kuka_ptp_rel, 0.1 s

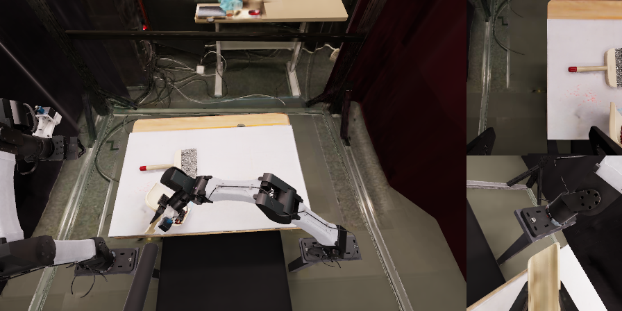R joints 70 140 111 -13 -46 -73, 101 213 109, -49 74 -47, 48 68 56, 26. L joints 13 78 98 -84 6 11, 277 446 318, 45 0 -89, 1 -100 1, 94. Camera -131 -48 920, 52 -2 -85, -5 -100 -1

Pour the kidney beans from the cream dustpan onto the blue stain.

R: PTP_REL {A1 -0.21, A2 0.03, A3 -0.10, A4 0.56, A5 -0.64, A6 0.61}
R: GRIP(15.6)
L: GRIP(94.4)
